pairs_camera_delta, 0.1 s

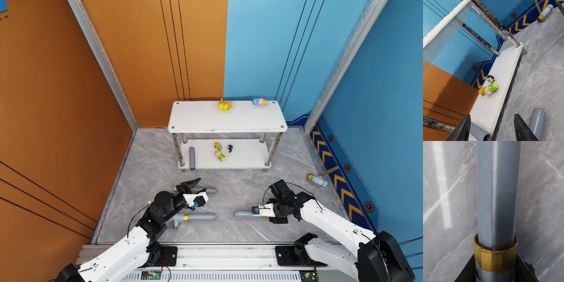R 266 337 837, -19 50 84, -2 -86 51, 41. L -44 184 757, 72 -45 53, 39 89 22, 50. Camera 893, -1 -65 -76

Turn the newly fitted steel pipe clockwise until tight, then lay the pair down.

R: position x=+10 y=+20 z=+0 rotation rx=-3.3 ry=+2.0 rz=-1.7 grip=+22 | L: position x=-16 y=-23 z=+17 rotation rx=-5.1 ry=-2.3 rz=-15.7 grip=-1
